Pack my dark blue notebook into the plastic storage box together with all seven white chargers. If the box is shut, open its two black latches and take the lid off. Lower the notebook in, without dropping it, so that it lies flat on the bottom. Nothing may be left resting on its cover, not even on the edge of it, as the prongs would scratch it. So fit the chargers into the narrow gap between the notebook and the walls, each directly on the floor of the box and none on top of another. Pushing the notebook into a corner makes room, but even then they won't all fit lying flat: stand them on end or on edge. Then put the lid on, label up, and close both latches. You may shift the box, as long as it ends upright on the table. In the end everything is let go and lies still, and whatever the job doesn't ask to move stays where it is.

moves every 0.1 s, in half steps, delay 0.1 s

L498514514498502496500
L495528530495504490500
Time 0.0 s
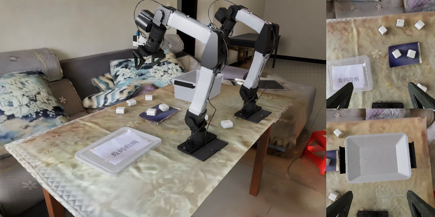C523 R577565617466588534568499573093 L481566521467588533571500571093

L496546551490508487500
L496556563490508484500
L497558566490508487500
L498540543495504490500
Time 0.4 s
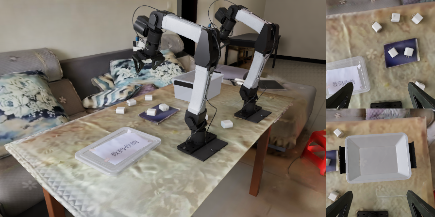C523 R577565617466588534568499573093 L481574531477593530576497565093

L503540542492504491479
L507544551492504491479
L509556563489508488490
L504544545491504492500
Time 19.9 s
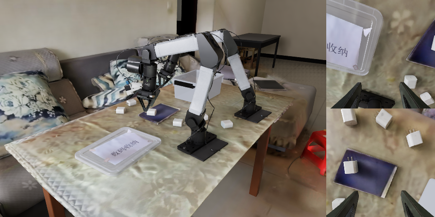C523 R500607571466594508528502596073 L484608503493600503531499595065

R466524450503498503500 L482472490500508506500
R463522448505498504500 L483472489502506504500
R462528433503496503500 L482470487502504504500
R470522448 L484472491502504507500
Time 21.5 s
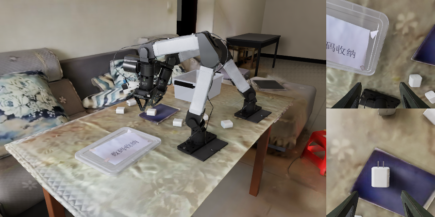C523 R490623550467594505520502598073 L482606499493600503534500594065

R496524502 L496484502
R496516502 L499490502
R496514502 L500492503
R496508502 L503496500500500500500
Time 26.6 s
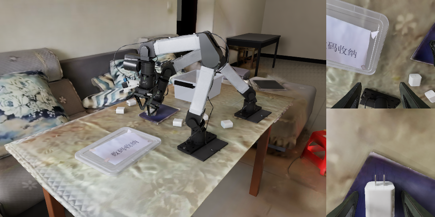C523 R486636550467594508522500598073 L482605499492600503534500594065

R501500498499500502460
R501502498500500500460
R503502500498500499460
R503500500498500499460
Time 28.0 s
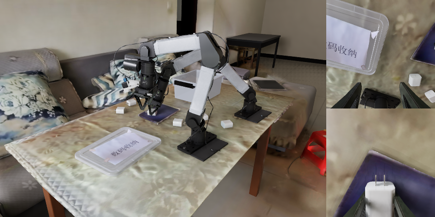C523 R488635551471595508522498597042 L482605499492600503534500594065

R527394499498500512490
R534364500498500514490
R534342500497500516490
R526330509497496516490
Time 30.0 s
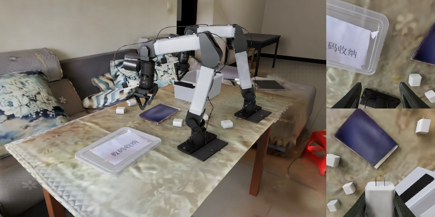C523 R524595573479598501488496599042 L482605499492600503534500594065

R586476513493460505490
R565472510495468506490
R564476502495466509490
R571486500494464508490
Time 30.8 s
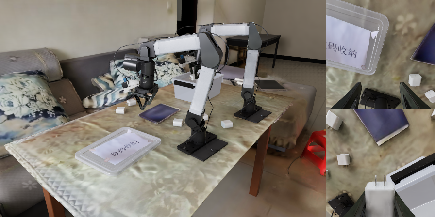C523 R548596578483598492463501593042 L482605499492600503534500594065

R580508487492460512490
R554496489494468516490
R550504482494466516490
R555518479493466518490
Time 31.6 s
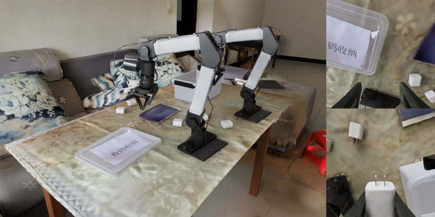C523 R569605576482597483440503580042 L482605499492600503534500594065

R545552472493470518490
R528530477494476516490
R513536482496480517490
R502550486496484517490
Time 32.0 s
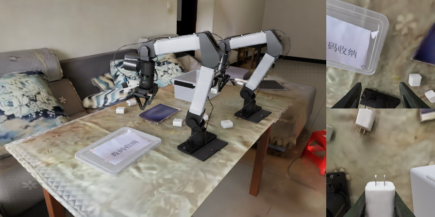C523 R575614574480596480433502574042 L482605499492600503534500594065

R509568484495486512490
R506568484495490509490
R502560486494492508490
R499550489492494506490
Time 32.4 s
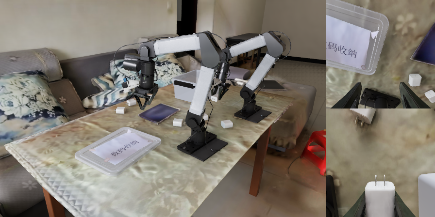C523 R576627573479596480430500571042 L482605499492600503534500594065

R499530489493496505490
R499522489493496505490
R495520490494496508490
R495522490495496506490
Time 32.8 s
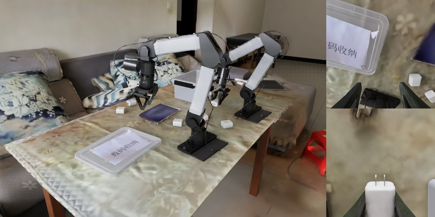C523 R577633573480596479429501571042 L482605499492600503534500594065

R498520490495496506490
R497510492495496506490
R498510490495496506490
R495510490495496506490
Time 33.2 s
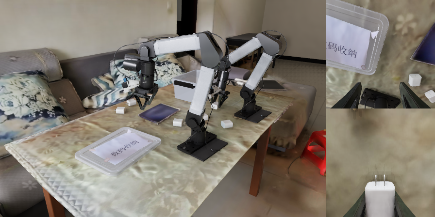C523 R577636573480596479429501571042 L482605499492600503534500594065

R497512492495498506490
R497508492495498506490
R495504490495498506490
R495502490495498506490
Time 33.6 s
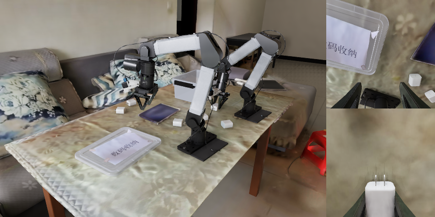C523 R577638573479596479429501571042 L482605499492600503534500594065

R497502492495498506490
R499502492493498505490
R499502492493498505490
R499502492495498503490
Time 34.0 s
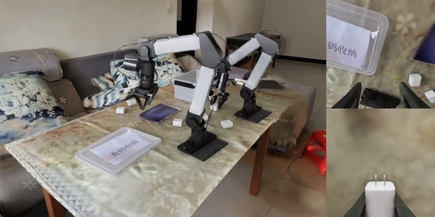C523 R577638573479595478429500571042 L482605499492600503534500594065

R499502492495496503490
R499502492496496505490
R499502492496496505490
R499502492496496505490
R499502492496498505490
R499502492496498505490
R501502493
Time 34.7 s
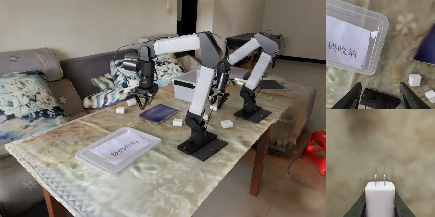C523 R576638573478595478429500571042 L482605499492600503534500594065

R501502493
R502502494
R504502493
R501502493
R501502493
R502502494
R502502494496498502526 L500508503503500497460
R504502493496498502526 L499514507503502497460
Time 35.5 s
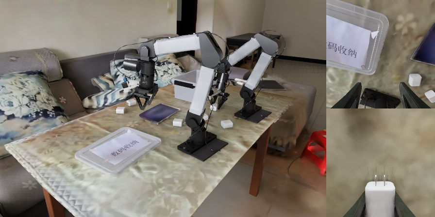C523 R576638573478595478429500571044 L482605499492600503534500594044

R501500493496498502522 L494524519508504499460
R498496496 L491532529511506499474
R492476501499498507500 L490536536515506497489
R486458504501498508500 L491536542518508497500
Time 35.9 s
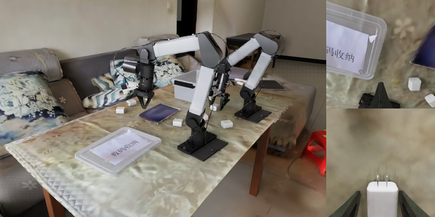C523 R577639572479595477429501571066 L480609502489599508535497594000

R482434506502498510500 L492534543518510497500
R474412512505498515500 L494532544518510497500
R471400512505500515460 L496530541517510499500
R475396510504500514460 L499528538515510497500
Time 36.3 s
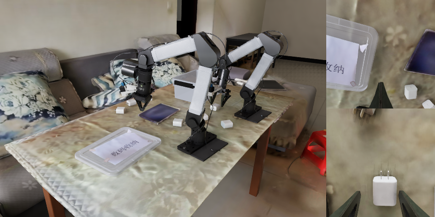C523 R578630572480595476429503571045 L477614508488598517537489592000

R475402510504502514460 L503524534513510498500
R472400511504506511474 L502522531513510498500
R470398511502510510489 L502520531513510498500
R467394514501514508500 L501522530513510498500
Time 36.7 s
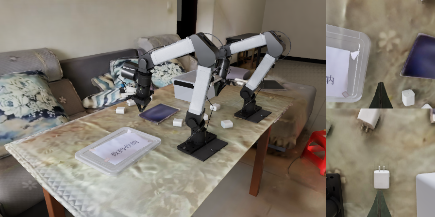C523 R575616573479595477430502572000 L476617512487596523540484590000

R475426508500512506500 L503518524508508497500
R469430508499516504500 L505516522508510497500
R469422505499520502500 L502516525511510499500
R460406513500524503500 L501520530511510499500
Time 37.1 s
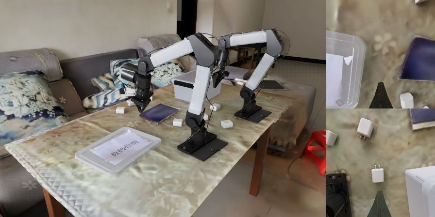C523 R572605575478595478435503576000 L475619515486595528542480589000

R470428511500520503500 L506518524508510497500
R466434513499526502500 L508518525510510498500
R460430510497530497500 L504518527511510499500
R451422514497534500500 L505518528511510499500
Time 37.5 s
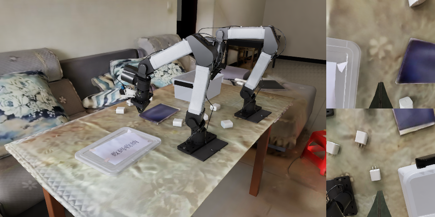C523 R566594576477595479444504583000 L474621517485593533544477587000

R445426516497540500500 L507520532513512498500
R440430515496546499500 L507522535514512499500
R453446509496538499500 L508520528513512498500
R450454510496544499500 L512520529513512498500
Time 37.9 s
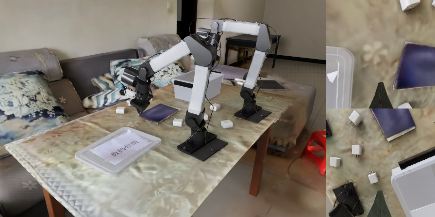C523 R557585579474595482460507591000 L474623521485591539547472584000

R441456510494548498500 L510520532514514499500
R426460510493554499500 L511522536516514500500
R424470509491558498500 L513522537517516499500
R422484505490560499500 L516520537517516499500
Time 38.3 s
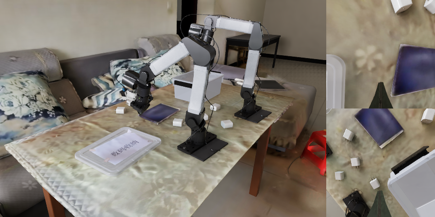C523 R546582580474595484482512598000 L474626526484587546551467579000

R418490506490560502500 L517520536517516499500
R419506502489560501500 L518518531515514497500
R422518499489560501500 L518516528513514498500
R446512499492546501500 L515512523510512498500
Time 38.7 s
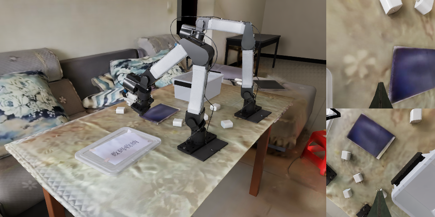C523 R533585580470595486508517598000 L475628530485584553555462575000

R454522498492542501500 L513510519508510497500
R452534498493540502500 L513508516507510498500
R454550492491538498500 L513510516507510498500
R464570490490534494500 L513510516507510498500
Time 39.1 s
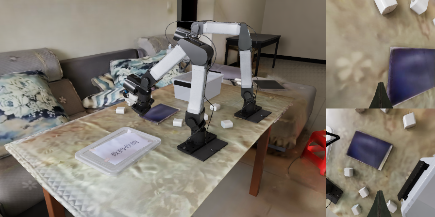C523 R524591580466593488526521594000 L475629531486582556557460572000

R467574493491532495500 L513510516507510498500
R468576494493532496500 L513510516507510498500
R481552494494524495500 L512508513506508500500
R490556494494520495500 L511510512504508498500
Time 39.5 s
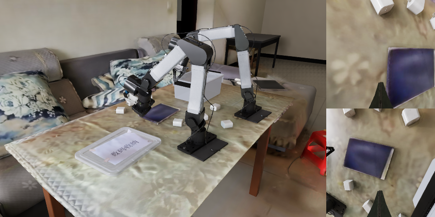C523 R518603579466593489539525589000 L475629532487580558558459570000

R487564497497516497500 L511510509503508497500
R485580495497514497500 L509512511504508498500
R494562495498512496500 L508510509503506500500
R501564496498508496500 L511512509501506498500
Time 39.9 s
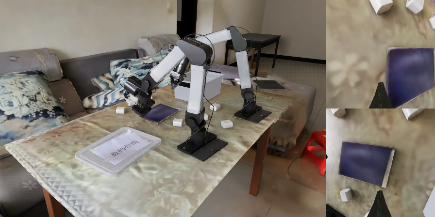C523 R515615578465593489545527585000 L476630533487580559559458569000

R500564500501508498500 L511514509501506498500
R502564501500506497500 L509514508501506498500
R509562502500504494500 L509516505
R508552506 L508516506
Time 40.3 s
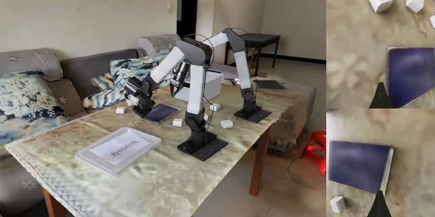C523 R515625578465593490546527584000 L476631533487580559559458569000

R506532505 L508514506
R508528509 L510516506
R507526511 L509516508
R505522510 L509514508
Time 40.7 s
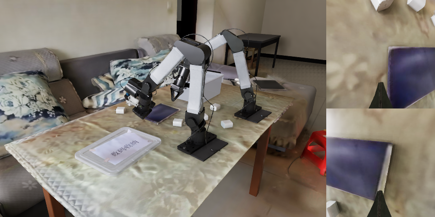C523 R516630578464593490546527584000 L476633533487580559559458569000

R508522509 L509514505
R505518512 L509514505
R505520512 L509514505
R505514510 L508512506
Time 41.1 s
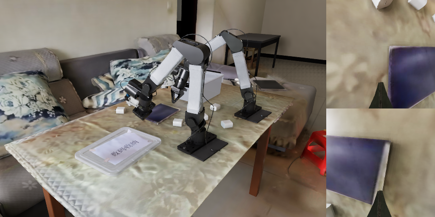C523 R516633579465593490547527584000 L476634533487580559559458569000

R505512510 L508510506
R502508510 L508510506
R501506508 L503504508
R502504507 L499500510503504500500
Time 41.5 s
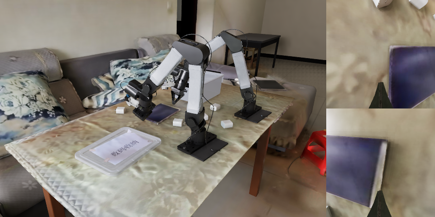C523 R517634579465593490548527584000 L476635534487580559560458569000

R502504507 L497498510
R502502507 L497496510
R502502507 L497496510
R500502506 L497496510
R500502506 L497496510
R500502506 L497496510
R500502506 L497496510
R500502506 L497496510
R500502506 L497494510
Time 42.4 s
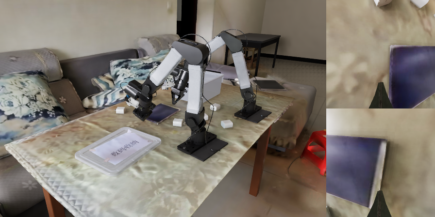C523 R517634579465593490547527584000 L477635534488580559559458569000

R502502504 L495492509
L495492509
L494492508
L494494508
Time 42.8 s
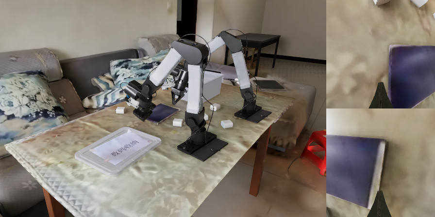C523 R517635580465593490547526584000 L477635534489580560559457568000

L492494506
L493494505
L493492505
L493492505
R499504502 L495496506
R499508502 L495500506
R500518500 L496510507
R501528498 L502522507
R501532498 L509526505
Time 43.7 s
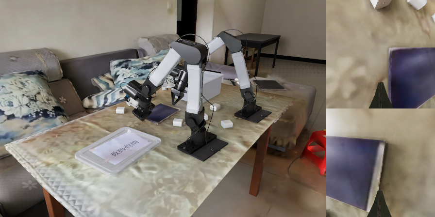C523 R517637580464593491547527584000 L475636536487578561561458567000

R501532498 L516530500
R500522497 L518528497497498495500
R503518497 L517524496497496495500
R501514493 L520516501497496495500
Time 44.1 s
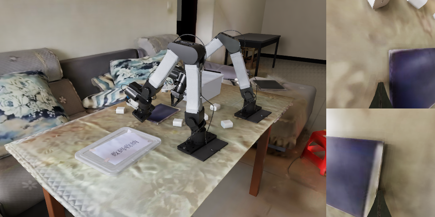C523 R516639580463592491547527584000 L476638537487578562563458566000

R497510492500498497500 L523512504497496495500
R494508492 L525508508497496497500
R492506494 L520506507497494497500
R492506494 L517504504496494499500
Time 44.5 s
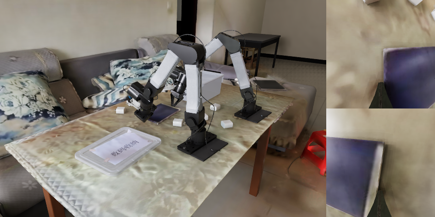C523 R516639580463592491547527584000 L478638540488578562562457566000

R492506494 L517500504
R491506495 L520500507
R495510493 L522504505
R499514492500500494500 L523508504
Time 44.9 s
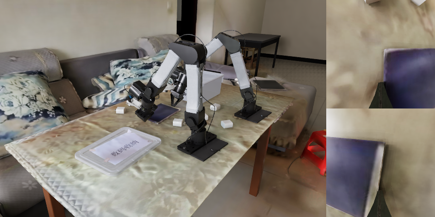C523 R516639580463592491547527584000 L478638540485579559561460569000

R501514490 L526508504502502494500
R499514492 L527508502501502493500
R499514492 L527508502501502493500
R499514492 L527508502501504493500
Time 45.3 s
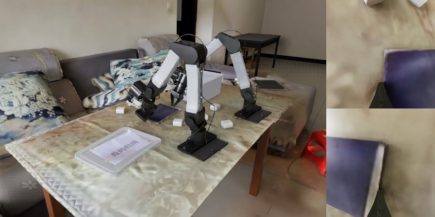C523 R516639580463592491547527584000 L478638540484579560561460569000

R499514492 L527508502501504493500
R499514492 L527508502501504493500
R499514492 L527508502501504493500
R499514492 L527508502501504493500
R499514492 L527508502501504493500
R499514492 L526506501501504493500
R499512492 L524506502501504493500
R499514492 L524506502502504491500
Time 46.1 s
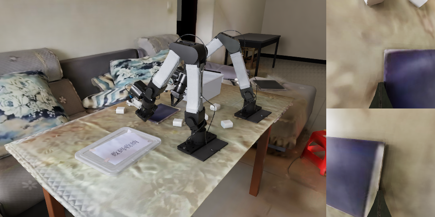C523 R516639580463593491547527584000 L478638540483579559561461569000

R499514492 L523506504502504491500
R499512492 L523506504502504491500
R499514492 L521506503502504491500
R499514492 L523506504502504491500
R499514492 L523506504502504491500
R499514492 L523506504502504491500
R499514492 L523506504502504491500
R499514492 L523506504502504491500
R499514492 L521506503501504493500
R499514492 L523504504502504491500
R501514490 L525504505502504491500
R499512492 L522492511506504490500
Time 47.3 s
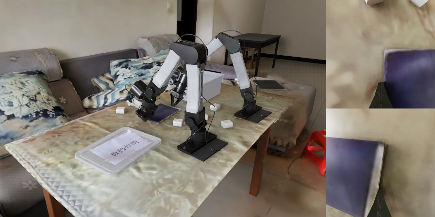C523 R516639581463593491547527584000 L478638540483579559560461570000

R501514490 L520482514510506488500
R501514490 L517466517517506486500
R501514490 L512454520523508485500
R499514489 L510438525531508482500
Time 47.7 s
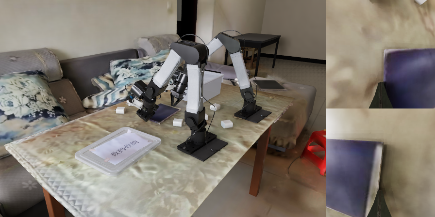C523 R516639581463593492547526584000 L480639538487580558557458570000

R500514487 L505424531537508481500
R500514487 L503400539547508479514
R500514487 L498378548556508477506
R502514486 L506368555562510474509
